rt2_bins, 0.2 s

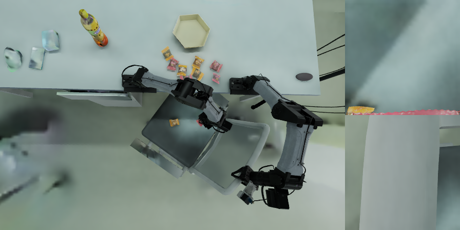R -502 -180 110, -20 47 -86, 67 71 24, 35. L -209 -84 -113, 1 2 -100, -81 -58 -2, 29. Camera -254 200 850, 8 -8 -99, 0 -100 8

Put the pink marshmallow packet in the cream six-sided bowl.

0 128 128 128 128 128 128 255 138 128 166 127 128 140 179
